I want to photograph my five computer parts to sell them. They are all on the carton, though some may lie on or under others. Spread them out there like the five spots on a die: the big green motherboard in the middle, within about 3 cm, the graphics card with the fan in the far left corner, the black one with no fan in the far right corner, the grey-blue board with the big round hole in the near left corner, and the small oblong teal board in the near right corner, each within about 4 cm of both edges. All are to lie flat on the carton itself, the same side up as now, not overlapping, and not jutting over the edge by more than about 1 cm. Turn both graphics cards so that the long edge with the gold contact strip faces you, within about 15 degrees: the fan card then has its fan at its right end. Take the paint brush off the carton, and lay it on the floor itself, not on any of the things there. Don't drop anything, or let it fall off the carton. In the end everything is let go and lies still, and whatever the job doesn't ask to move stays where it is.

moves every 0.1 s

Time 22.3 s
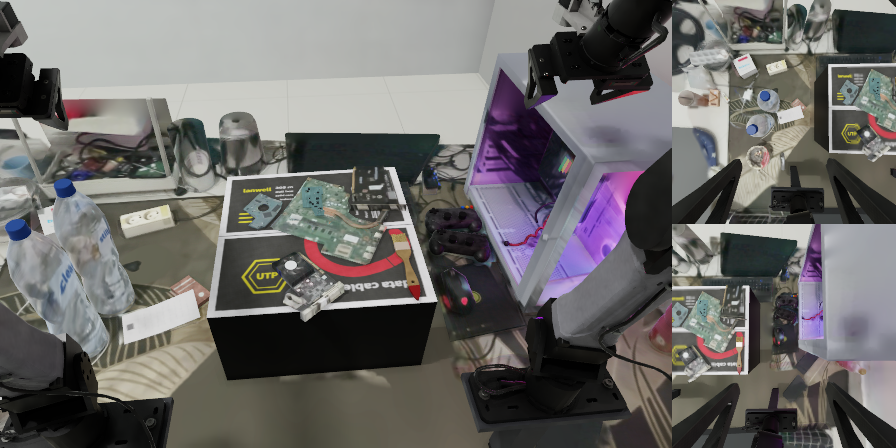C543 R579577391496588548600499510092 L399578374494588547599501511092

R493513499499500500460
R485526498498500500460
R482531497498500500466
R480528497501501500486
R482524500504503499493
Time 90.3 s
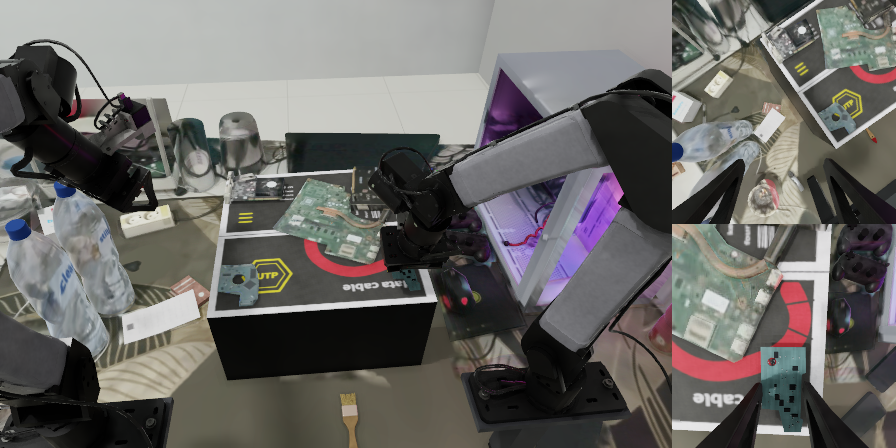C543 R531651380493593537599502512044 L422613381523589540587499451086

R508513494496501497500
R505509496497500498500
R502505498
R501502499
hold
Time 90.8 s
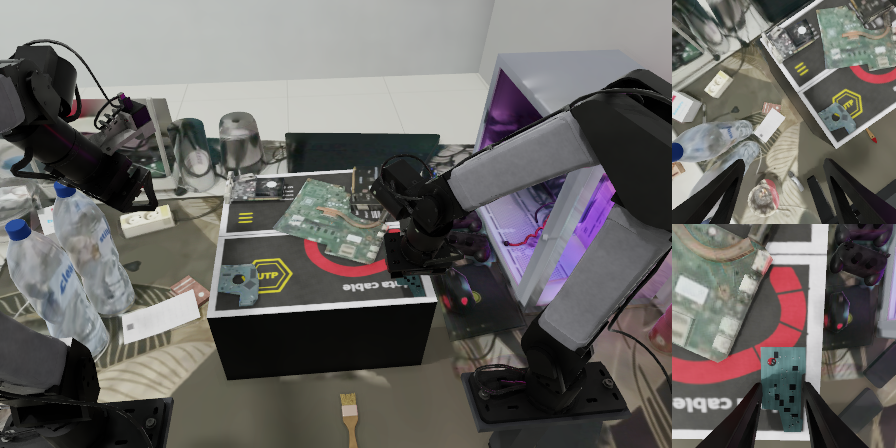C543 R532654379496594535599500511044 L422613381523589540587499451086

hold
R499498500501500501529
R498495500501499502529
R496488503504499504517
R494481504505499505500
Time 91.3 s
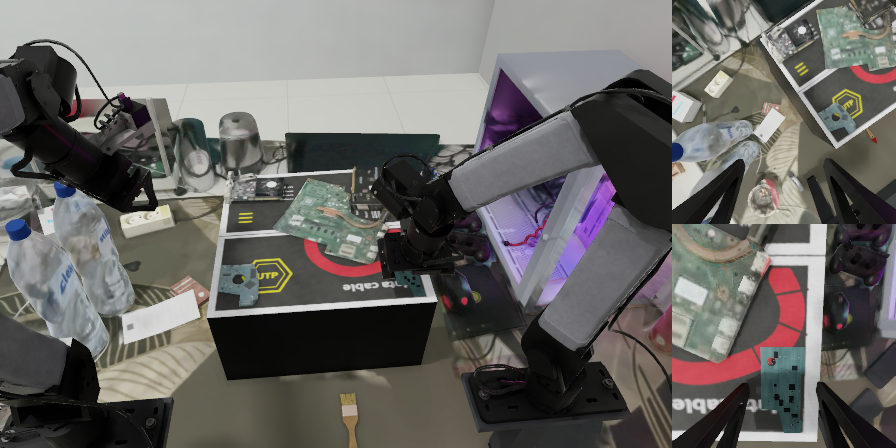C543 R533653379495593535599501511072 L422613381523589540587499451086

R492472507508499508500
R490466508510499509500
R490467517507505506500
R491471524502510503500
R490477537499516500500
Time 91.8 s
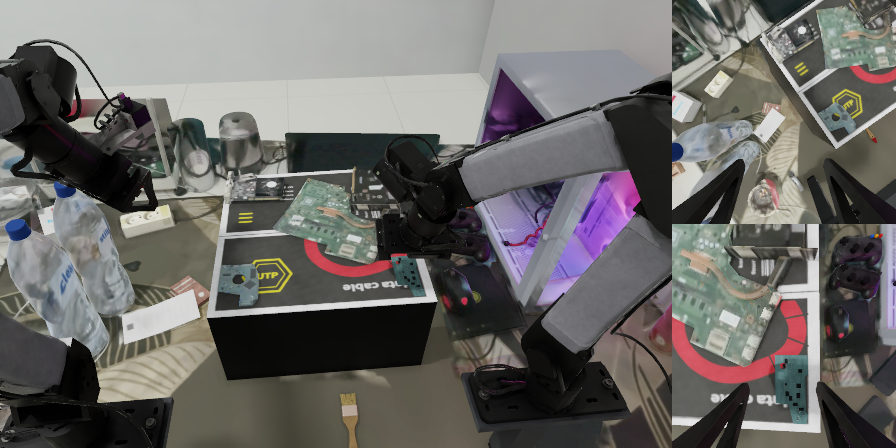C543 R529645385491590542600507507072 L422613381523589540587499451086

R491482544497520498500
R496490531497516497500
R499494528496517497500
R499494529495518497500
R499494527496516497500
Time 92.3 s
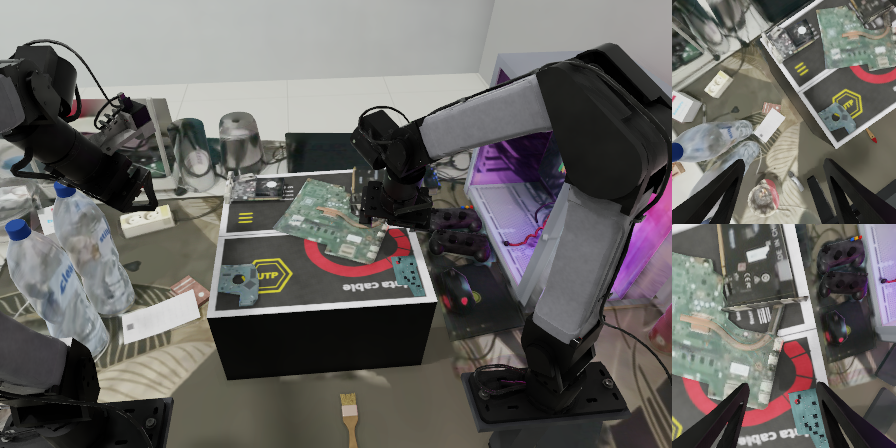C543 R525643400501592539599505486072 L422613381523589540587499451086

R499495526497515497500
R500496520497514497500
R500498521496514497500
R501498516497511497500
R503498512497509497500
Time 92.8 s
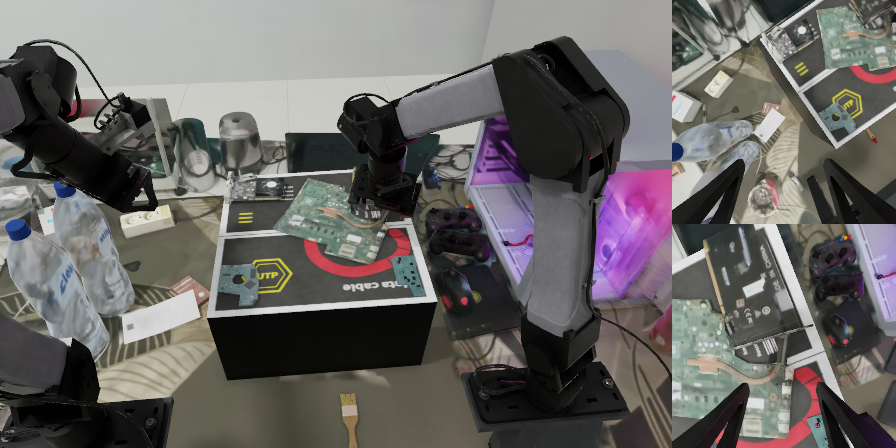C543 R523644409507593536596504471072 L422613381523589540587499451086

R503499508497507497500
R502500509498506498500
R502499508498505498500
R502499508499504498500
R500498509499504498500
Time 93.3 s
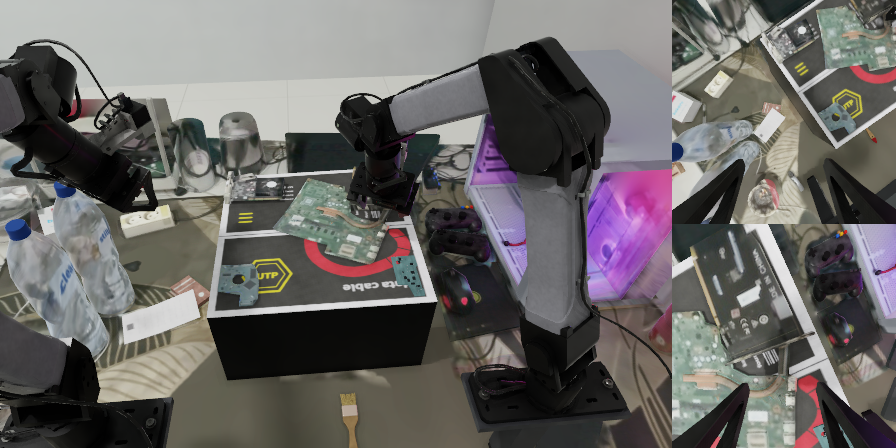C543 R523646412509594534594503466072 L422613381523589540587499451086

R500498509499504498500
R501497507499503498500
R502496504499503498500
R503496502499502498500
R502495502499502498500
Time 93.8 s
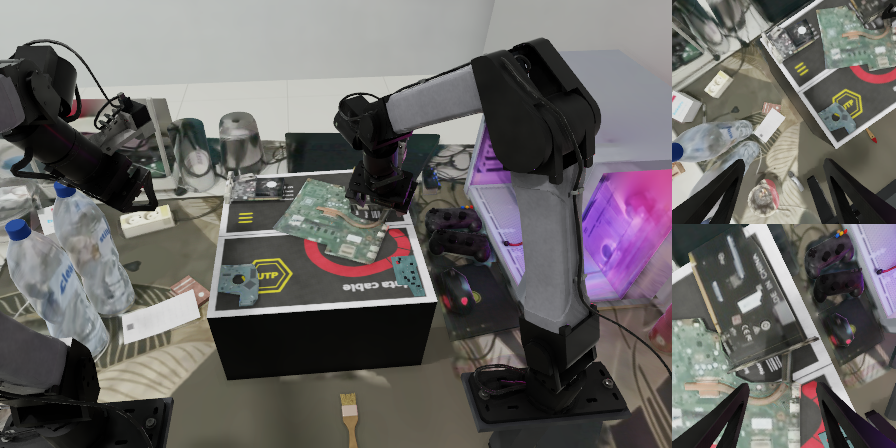C543 R523646414510594534593503464072 L422613381523589540587499451086

R502495501
R502495501
R502496501
R502498499
R502500499
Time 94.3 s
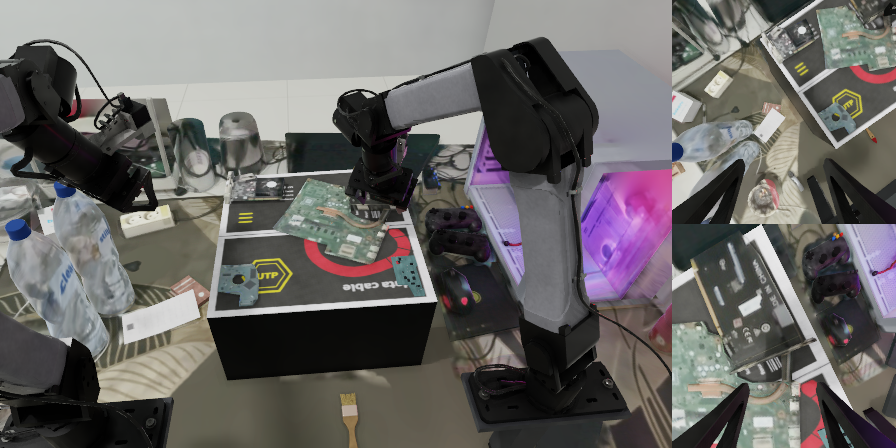C543 R523645415512594533593501463072 L422613381523589540587499451086

hold
hold
hold
hold
hold
R500506502500500500465
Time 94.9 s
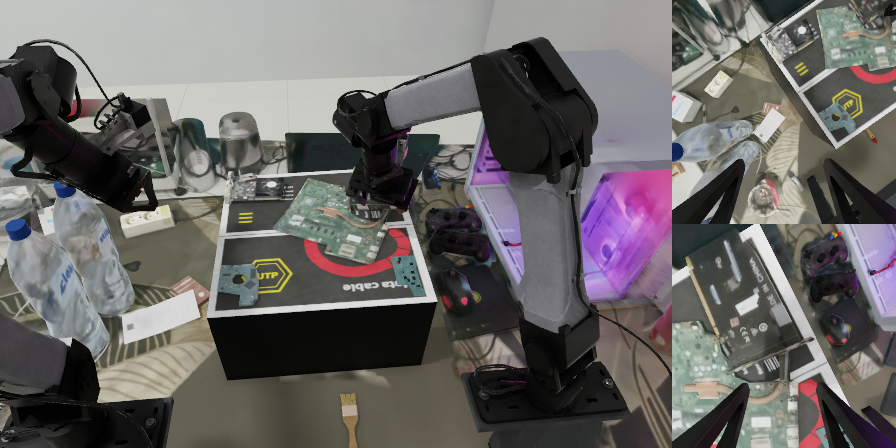C543 R524645414512594532593501463064 L422613381523589540587499451086

R500511502500500500465
R501514503500500500482
R500514503
R500511503
R500512502
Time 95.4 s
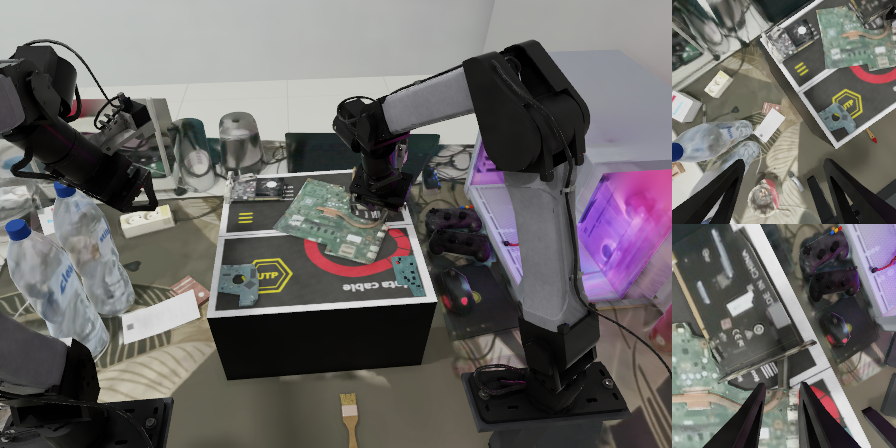C543 R524649415513594531593499462038 L422613381523589540587499451086

R500513500
R501515499
R502517497
R502515497
R502512497
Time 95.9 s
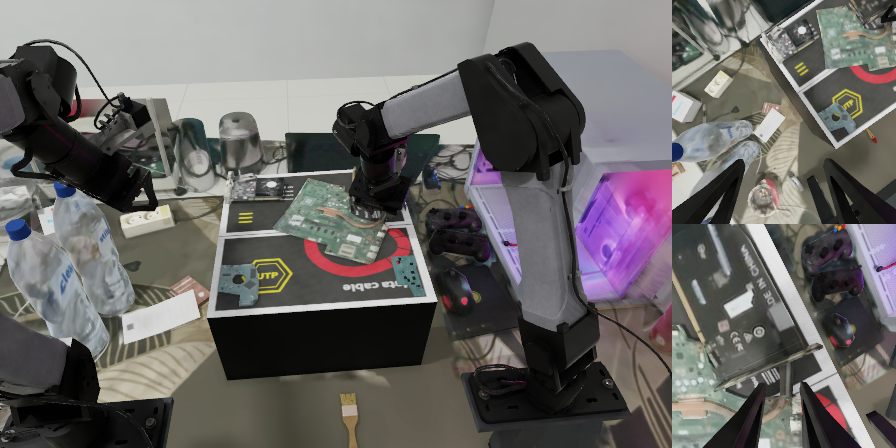C543 R524651416513594532593500462038 L422613381523589540587499451086

R502509497
R502508497
R502508496
R502506497
R501503499
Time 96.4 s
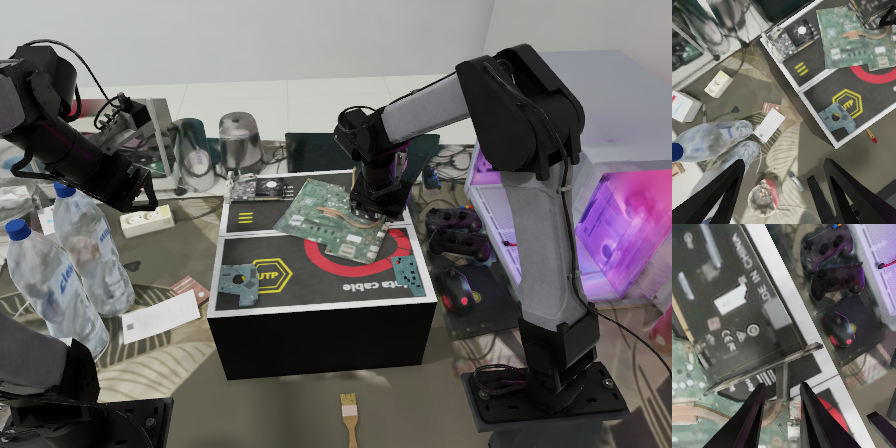C543 R524653415513594531593500462038 L422613381523589540587499451086

hold
hold
hold
hold
R500500499500499500463
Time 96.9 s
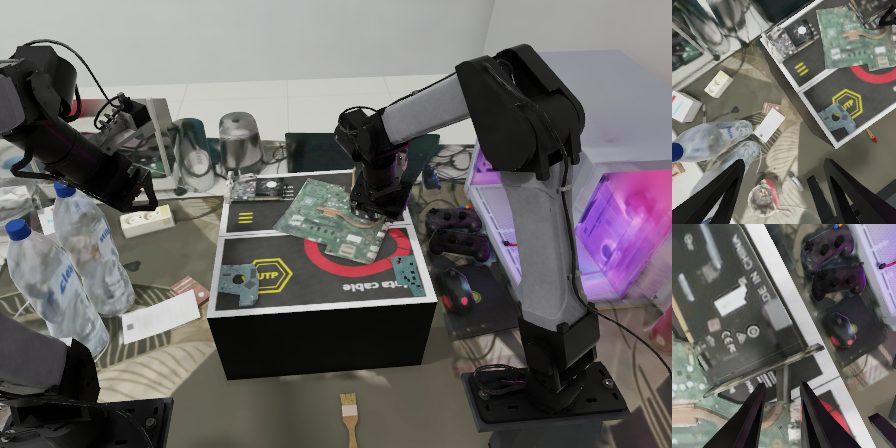C543 R524653415513594532592500462027 L422613381523589540587499451086

R500500499500499500463
R500499499500499500485
R499499500500499500487
R499499499500499500487
R499499499500500500487
R494495497501499501490
R489490494502498502490
R484487488503497502490
R480484484503497503490
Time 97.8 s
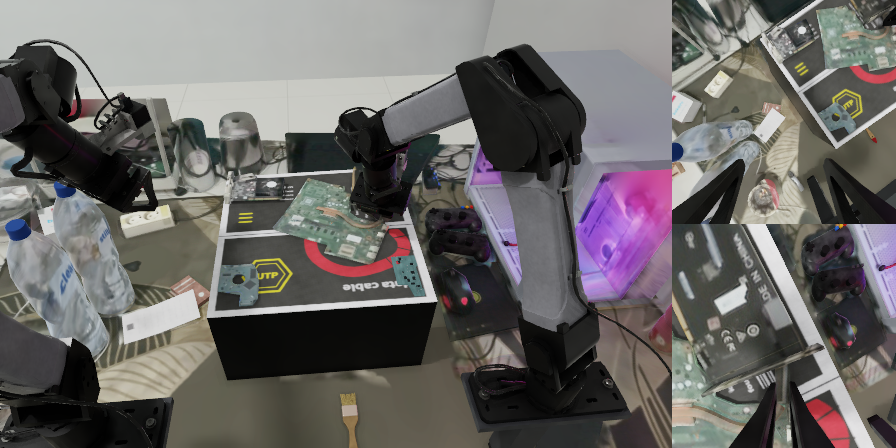C543 R524653414513594533593500463014 L422613381523589540587499451086

R478485480503497503490
R476485479502497504490
R479485480502498504490
R481485481502500504490
R481485481502500504490
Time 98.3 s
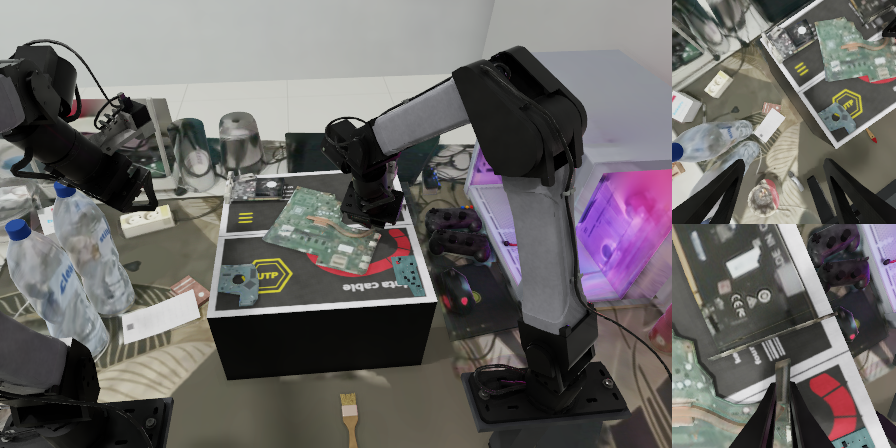C543 R519653408513593534594500467014 L422613381523589540587499451086

R481485482502500504490
R484485485501500504490
R488487487501501504490
R491489488500502504490
R491489489500502504490
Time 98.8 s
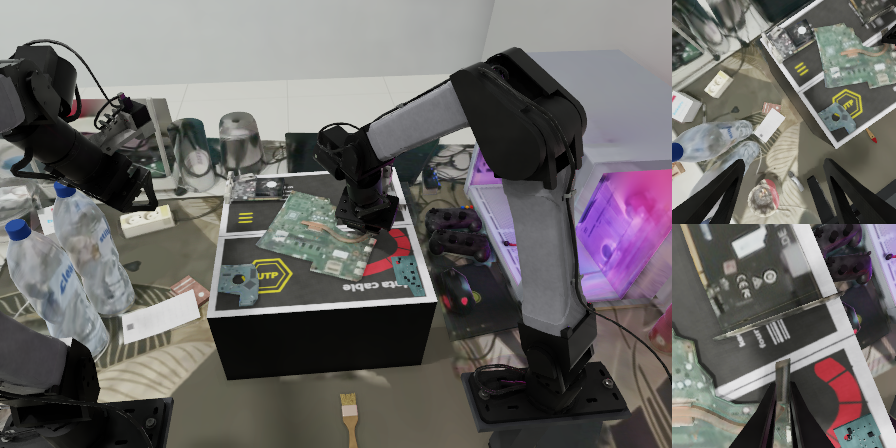C543 R517653405512593535594500467014 L422613381523589540587499451086

R493491491500502503490
R496493492499503503490
R497495493499503502490
R498496493498503502490
R498496493498503502490
R498496493498503502490
R498496493498503502490
R498496493498503502490
R498496493498503502490
R498496494
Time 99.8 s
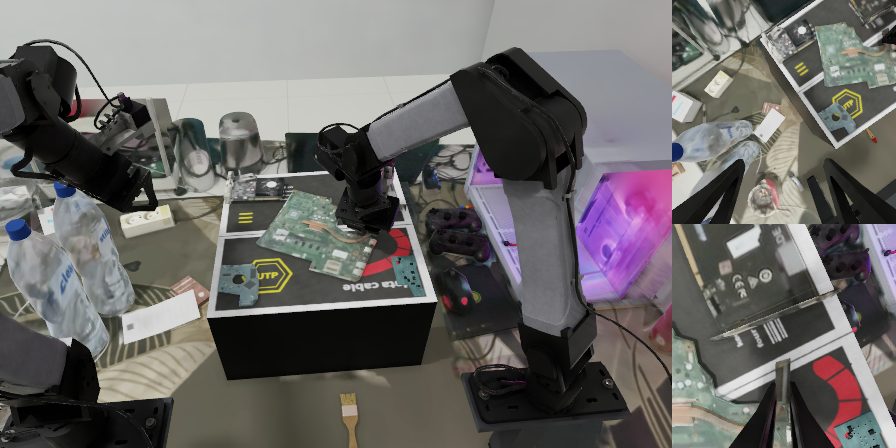C543 R518653405513593534593500464014 L422613381523589540587499451086

R498496494
R497496495
R497496497
R497496498
R497496500
